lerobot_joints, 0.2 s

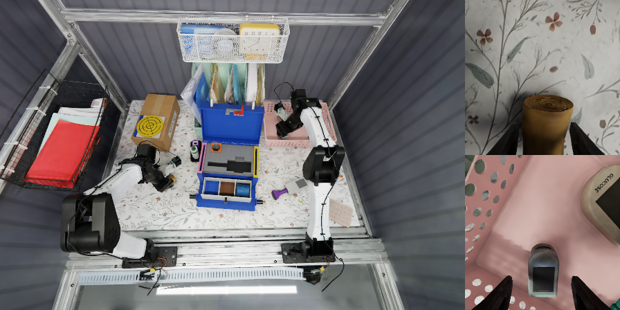R joints 1 146 139 -72 -6 -29, 540 -279 56, 21 11 -97, 50 -86 1, 61. L joints 0 95 54 -41 10 49, 300 272 21, 14 -18 -97, -75 -66 2, 54. Camera 1 1 850, 46 -2 -89, -3 -100 1
{"right_j1.pos": 0.8, "right_j2.pos": 145.9, "right_j3.pos": 139.3, "right_j4.pos": -71.9, "right_j5.pos": -5.7, "right_j6.pos": -29.1, "right_grip.pos": 66, "left_j1.pos": -0.3, "left_j2.pos": 95.0, "left_j3.pos": 53.7, "left_j4.pos": -40.8, "left_j5.pos": 9.6, "left_j6.pos": 48.9, "left_grip.pos": 59}

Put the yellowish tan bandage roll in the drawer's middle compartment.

{"right_j1.pos": 0.6, "right_j2.pos": 147.6, "right_j3.pos": 135.2, "right_j4.pos": -67.7, "right_j5.pos": -5.6, "right_j6.pos": -28.4, "right_grip.pos": 67, "left_j1.pos": -0.3, "left_j2.pos": 95.0, "left_j3.pos": 53.7, "left_j4.pos": -40.8, "left_j5.pos": 9.6, "left_j6.pos": 48.9, "left_grip.pos": 47}
